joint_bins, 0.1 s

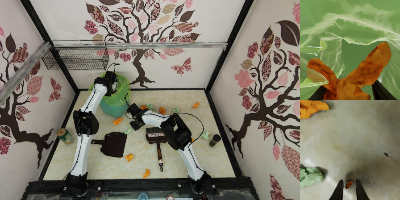R joints 42 128 94 -33 1 1, 381 34 24, 28 24 -93, 65 -76 0, 22. L joints -12 145 150 -74 -10 6, 553 216 134, 37 12 -92, -25 -94 -22, 65. Camera -127 -53 901, 65 -1 -76, -2 -100 0

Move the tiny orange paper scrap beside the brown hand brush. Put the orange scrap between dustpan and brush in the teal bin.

128 125 129 125 128 128 60 128 135 131 124 131 131 161
